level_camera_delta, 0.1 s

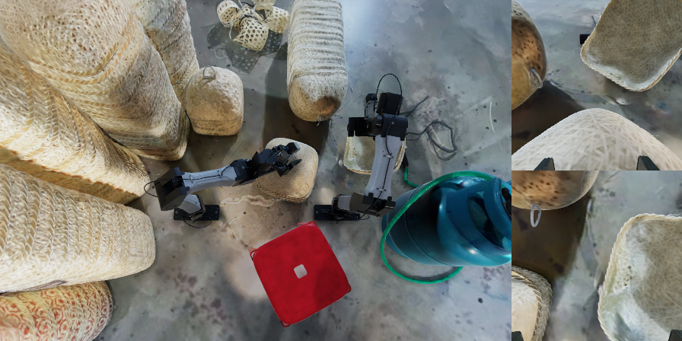R 397 938 488, -2 90 44, 100 2 0, 92. L 153 1001 400, 83 34 44, 47 0 -88, 53. Camera 1237, 0 95 32, 100 0 0

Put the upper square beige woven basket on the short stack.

R500500500 L500501499500500500458
